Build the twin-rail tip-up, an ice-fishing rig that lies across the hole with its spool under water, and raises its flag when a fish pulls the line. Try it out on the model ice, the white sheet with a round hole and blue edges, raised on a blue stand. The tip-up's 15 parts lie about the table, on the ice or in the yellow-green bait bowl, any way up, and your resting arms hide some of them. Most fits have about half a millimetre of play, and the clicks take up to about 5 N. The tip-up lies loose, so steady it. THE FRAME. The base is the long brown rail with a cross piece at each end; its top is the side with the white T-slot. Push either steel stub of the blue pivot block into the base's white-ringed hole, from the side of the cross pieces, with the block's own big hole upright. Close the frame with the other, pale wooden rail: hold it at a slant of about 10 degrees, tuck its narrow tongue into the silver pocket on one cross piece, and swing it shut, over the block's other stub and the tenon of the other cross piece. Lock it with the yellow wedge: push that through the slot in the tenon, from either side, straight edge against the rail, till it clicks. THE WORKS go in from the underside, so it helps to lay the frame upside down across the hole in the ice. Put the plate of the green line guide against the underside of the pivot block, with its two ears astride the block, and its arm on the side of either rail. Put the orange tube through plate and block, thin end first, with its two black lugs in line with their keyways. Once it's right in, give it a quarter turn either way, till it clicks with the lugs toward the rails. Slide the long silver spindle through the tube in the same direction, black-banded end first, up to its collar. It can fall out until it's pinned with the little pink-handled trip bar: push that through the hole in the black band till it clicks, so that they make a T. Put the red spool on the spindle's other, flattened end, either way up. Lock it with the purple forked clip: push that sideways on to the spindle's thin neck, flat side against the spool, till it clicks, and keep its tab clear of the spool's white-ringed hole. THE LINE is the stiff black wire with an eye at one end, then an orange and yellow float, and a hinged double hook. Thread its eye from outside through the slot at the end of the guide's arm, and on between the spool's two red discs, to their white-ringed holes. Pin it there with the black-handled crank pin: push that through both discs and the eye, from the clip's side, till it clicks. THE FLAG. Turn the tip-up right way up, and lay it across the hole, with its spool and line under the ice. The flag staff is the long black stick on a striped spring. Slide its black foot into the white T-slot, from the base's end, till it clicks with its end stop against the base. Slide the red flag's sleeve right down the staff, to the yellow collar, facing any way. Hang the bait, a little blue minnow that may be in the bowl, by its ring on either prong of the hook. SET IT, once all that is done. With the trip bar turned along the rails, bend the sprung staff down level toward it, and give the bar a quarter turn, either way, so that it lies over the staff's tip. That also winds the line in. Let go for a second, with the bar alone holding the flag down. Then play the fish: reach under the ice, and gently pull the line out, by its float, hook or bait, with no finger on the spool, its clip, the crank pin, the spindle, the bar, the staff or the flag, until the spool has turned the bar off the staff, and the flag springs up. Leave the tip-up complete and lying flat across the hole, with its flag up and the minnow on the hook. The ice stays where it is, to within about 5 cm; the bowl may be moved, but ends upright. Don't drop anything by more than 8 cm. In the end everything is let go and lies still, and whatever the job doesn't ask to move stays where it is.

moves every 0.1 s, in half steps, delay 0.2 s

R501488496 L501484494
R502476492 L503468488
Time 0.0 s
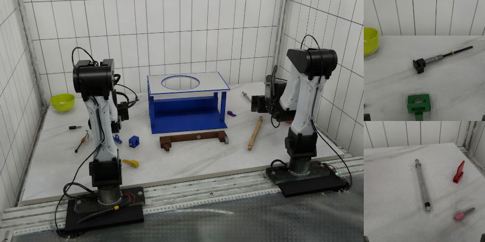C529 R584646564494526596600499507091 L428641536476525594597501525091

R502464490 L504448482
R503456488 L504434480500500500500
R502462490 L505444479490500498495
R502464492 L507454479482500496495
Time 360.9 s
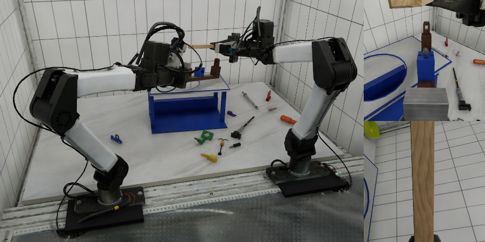C529 R525585549408504539504402521012 L504597512552527581584499446024

R490478490526482502490
R492480488522484503490
R494476488520488504490
R496472489516490504490
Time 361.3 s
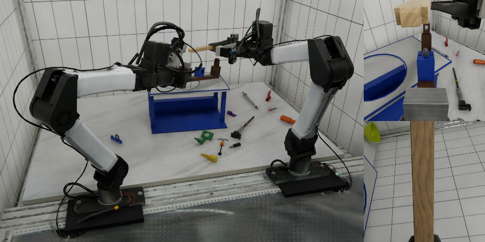C529 R524586549406503534503401515012 L504597512552527581584499446024

R496474489513492505490
R498476491511494505490
R498476491511494505490
R498478491509494504490
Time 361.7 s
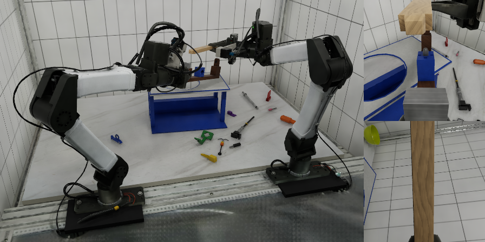C529 R523585549405502532503401512012 L504597512552527581584499446024

R498478491509494504490
R498478491509494504490
R498478491509494504490
R498478491509494504490
R498478491509494504490
R499480494509494504490
R499484496508496502490
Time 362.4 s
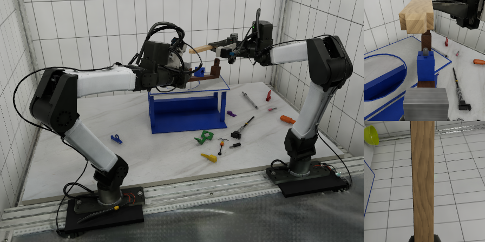C529 R523584548405501531503401511012 L504597512552527581584499446024

R498488498
R498490500
R500490500
R500490500
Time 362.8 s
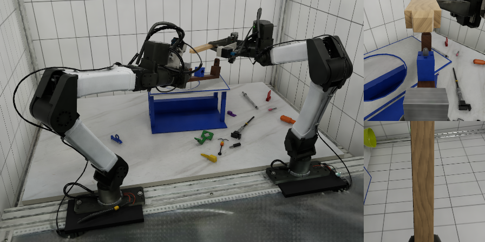C529 R523584548405499530504400509012 L504597512552527581584499446024

R500490500
R500490500
R500490502
R500490500
R500492500
R500496500
hold
R500496500
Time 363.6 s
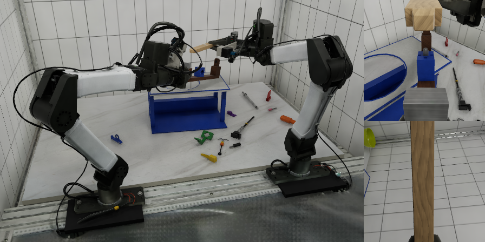C529 R523583548404499529504400508012 L504597512552527581584499446024

R498506500
R498516498
R497526495500502500490
R497538495
R497536497
R498530498
R497526497
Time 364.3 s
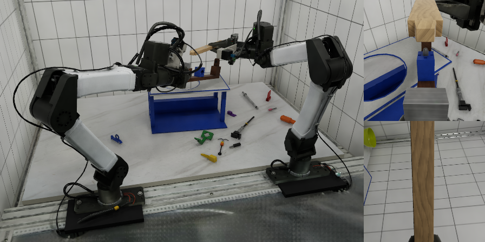C529 R523585547404499529504400508012 L504597512552527581584499446024

R497532497
R497534497496504499490
R495532497
R495532497
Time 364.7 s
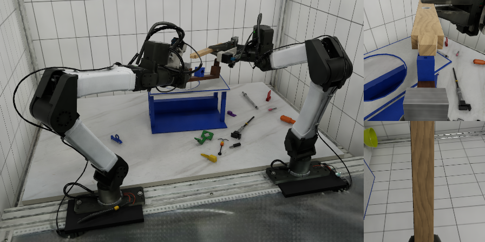C529 R523588547404498530504400507012 L504597512552527581584499446024

R493528496
R494522499
R494520499
R496518499
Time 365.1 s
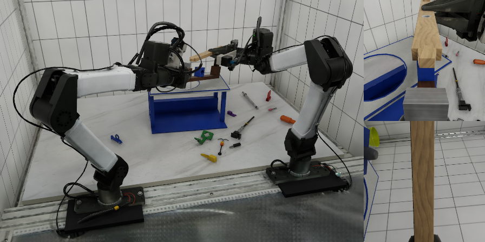C529 R523590546405498530504400507012 L504597512552527581584499446024

R496518499
R496518499
R496520499
R496518499
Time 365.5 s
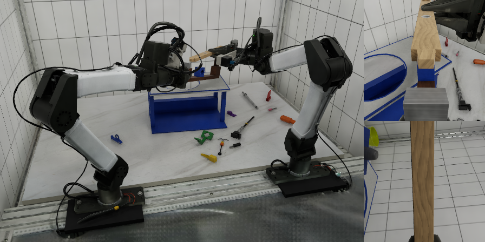C529 R523590546405498530504400507012 L504597512552527581584499446024

R496520499
R496520499
R496520499
R496520499
R496520499
R496516499
R496508499
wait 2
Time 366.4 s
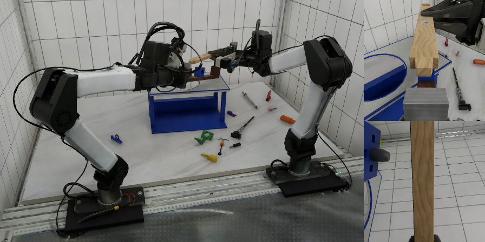C529 R523592546405499531504400508012 L504597512552527581584499446024

hold
hold
R498502491
R497504487
R495504485
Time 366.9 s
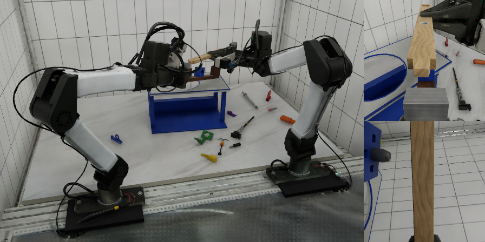C529 R522592546405499531504400508012 L504597512552527581584499446024

R498498483
R498490481
R499488477505502503490
R499486479505500503490
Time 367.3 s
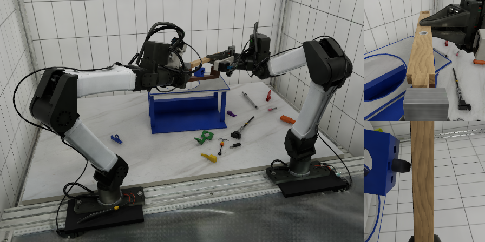C529 R521596545405501532502401511012 L504598512552528581584499446024

R498486483
R499486487
R502488490 L502496500
R502488490 L502496500
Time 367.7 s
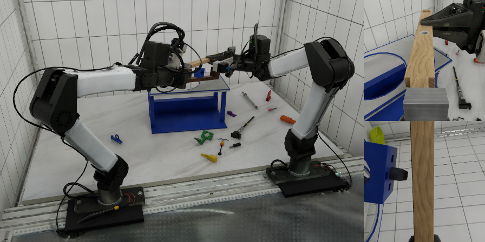C529 R521595544406500533503401510012 L504598512552528581584499446024

R502488490
R502488490
R502488490
R502488490
R502490492
R501496496
R498500498
